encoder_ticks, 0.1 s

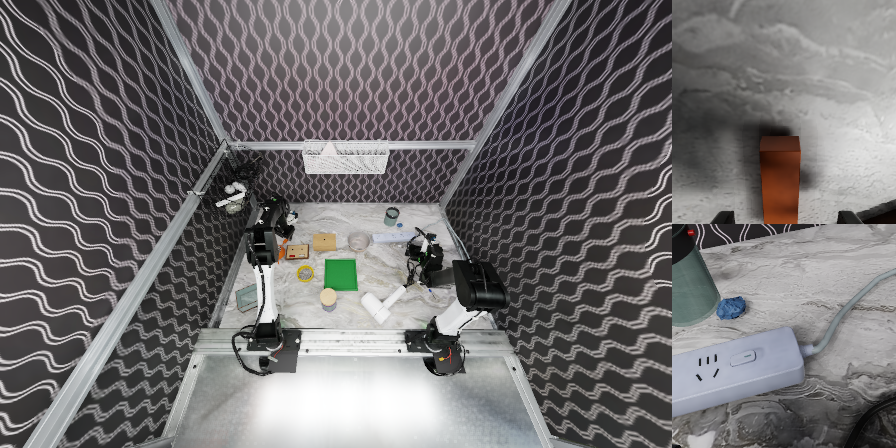R joints -4 96 24 48 1 10, 397 -332 63, 91 -8 -41, -15 -98 -14, 93. L joints 5 140 122 -72 1 30, 472 332 28, 1 -1 -100, -44 -90 1, 48. Camera -126 58 887, 63 1 -78, 1 -100 -1
2007,3144,2318,2593,2057,2167,93,2101,3638,3432,1234,2065,2393,48

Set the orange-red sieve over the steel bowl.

2007,3144,2318,2593,2057,2167,93,2100,3636,3405,1261,2065,2390,48
